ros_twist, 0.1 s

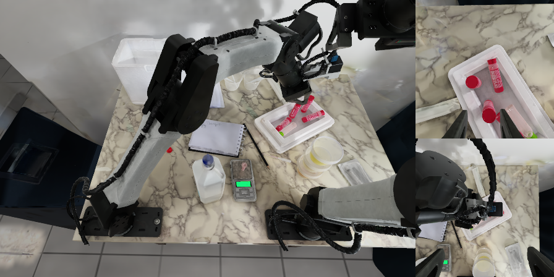R 282 -269 312, 47 1 -88, 2 -100 0, 94. L 341 -258 105, 3 -61 -79, -100 -1 -3, 37. Camera -83 6 560, 52 2 -86, 2 -100 -1

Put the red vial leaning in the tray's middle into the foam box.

right_twist: {linear: {x: 0.000, y: 0.000, z: 0.000}, angular: {x: 0.00, y: 0.00, z: 0.00}}
right_gripper: {position: 0.094}
left_twist: {linear: {x: -0.005, y: -0.003, z: 0.001}, angular: {x: 0.00, y: 0.00, z: 0.00}}
left_gripper: {position: 0.038}
